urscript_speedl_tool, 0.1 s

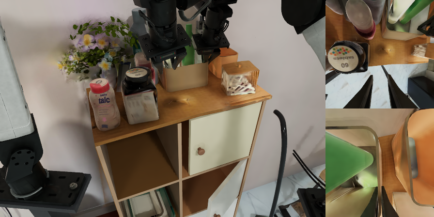R 121 340 697, -9 95 29, 98 4 17, 7. L -5 257 510, 3 93 37, 94 -15 30, 31. Camera 410, -4 60 80, 100 6 0

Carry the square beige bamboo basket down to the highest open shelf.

speedl(in_tool([0.019, 0.012, -0.014, -0.15, 0.05, 0.02]), a=5) # right
rq_move(217) # right
speedl(in_tool([0.000, 0.000, 0.000, 0.00, 0.00, 0.00]), a=5) # left
rq_move(175) # left
